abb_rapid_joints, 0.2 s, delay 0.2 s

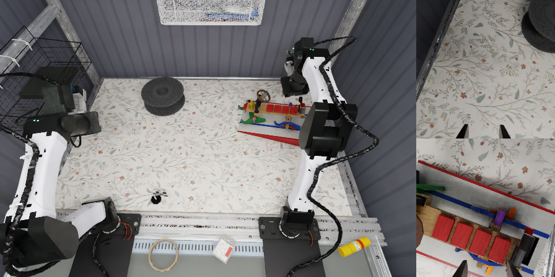R joints -4 115 113 -67 3 -11, 467 -345 176, 35 -9 -93, 9 -99 13, 36. L joints 12 57 61 -54 0 -1, 266 360 226, 63 14 -76, 21 -98 0, 28. Camera -189 -47 818, 56 3 -83, 3 -100 -1
T_ROB_R: MoveAbsJ [-3.6,115.4,113.3,-66.8,3.4,-10.9], vmax, fine, tool0;
T_ROB_R: g_MoveTo 35.7;
T_ROB_L: MoveAbsJ [11.6,57.4,61.3,-54.1,-0.1,-0.6], vmax, fine, tool0;
T_ROB_L: g_MoveTo 27.8;

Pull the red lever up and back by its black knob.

T_ROB_R: MoveAbsJ [-1.8,109.8,103.4,-57.0,21.4,1.3], vmax, fine, tool0;
T_ROB_R: g_MoveTo 36.2;
T_ROB_L: g_MoveTo 28.4;
